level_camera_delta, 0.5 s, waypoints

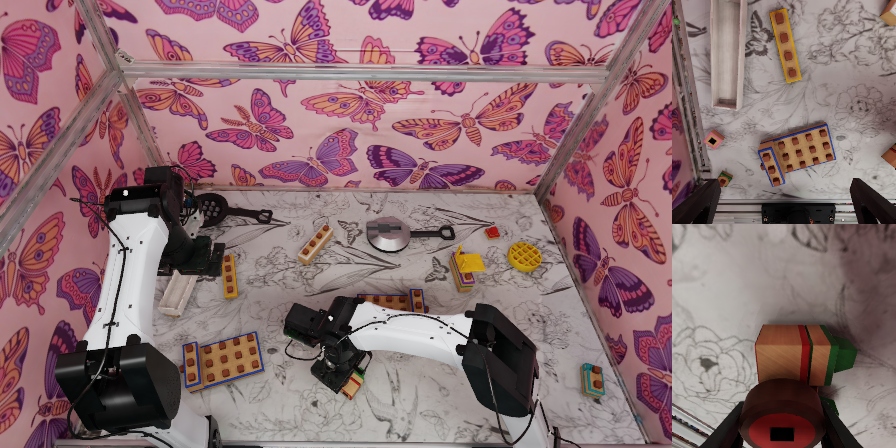R 17 832 280, 1 100 0, 60 0 80, 51. L -271 652 418, 0 98 18, 100 0 -1, 95. Camera 879, 1 77 64, 100 -1 0

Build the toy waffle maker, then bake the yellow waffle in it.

R496461508497513509486 L530489562531515489495
